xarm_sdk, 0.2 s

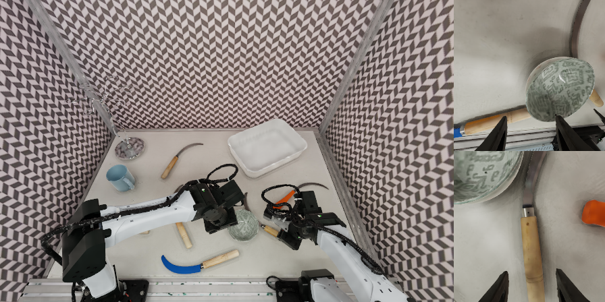R 178 -249 55, 19 27 -94, 84 -54 2, 46. L 194 -47 103, 8 -24 -97, 25 -93 25, 51. Camera -41 -58 798, 63 1 -78, 0 -100 -1
right.set_servo_cartesian([178.2, -248.5, 54.9, 179.0, -19.4, 57.7])
right.set_gripper_position(417)
left.set_servo_cartesian([194.3, -46.7, 103.2, 165.2, -0.8, 15.1])
left.set_gripper_position(460)

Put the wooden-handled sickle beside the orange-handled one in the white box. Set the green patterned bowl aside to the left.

right.set_servo_cartesian([175.6, -246.6, 56.7, 179.9, -19.6, 57.7])
right.set_gripper_position(410)
left.set_servo_cartesian([188.5, -42.3, 101.4, 167.1, 0.2, 15.1])
left.set_gripper_position(448)
